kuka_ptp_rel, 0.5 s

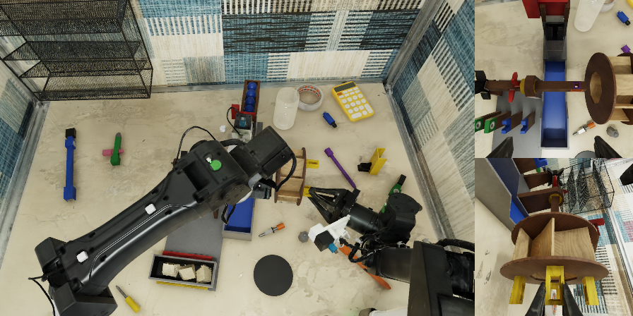R joints -16 90 15 58 -67 -93, 308 -234 120, 62 78 -12, 25 -4 97, 17. L joints -58 121 130 -76 -23 -43, 317 -62 224, 50 -8 -86, -17 -99 -1, 80. Camera 19 -46 827, 49 -2 -87, -5 -100 -1

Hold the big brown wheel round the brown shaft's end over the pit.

R: PTP_REL {A1 9.98, A2 1.95, A3 -0.99, A4 9.81, A5 12.24, A6 6.55}
R: GRIP(0.0)
L: PTP_REL {A1 1.16, A2 -0.34, A3 -5.50, A4 6.80, A5 0.39, A6 1.58}
L: GRIP(80.0)
